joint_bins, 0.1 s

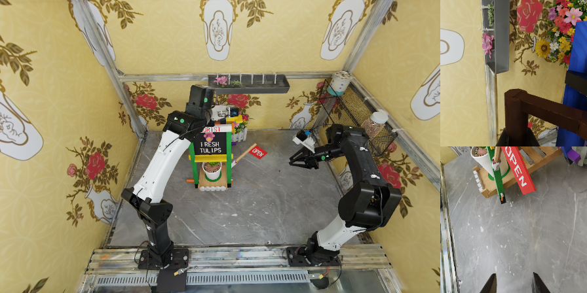R joints -13 95 95 -91 -51 -72, 304 -235 268, 14 78 -61, 87 -39 -29, 32. L joints -33 105 133 -55 -21 75, 437 106 450, 90 -13 -42, -43 -2 -90, 16. Camera -140 64 889, 65 0 -76, -1 -100 -1

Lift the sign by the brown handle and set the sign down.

128 128 128 128 128 128 86 128 129 128 128 128 128 0
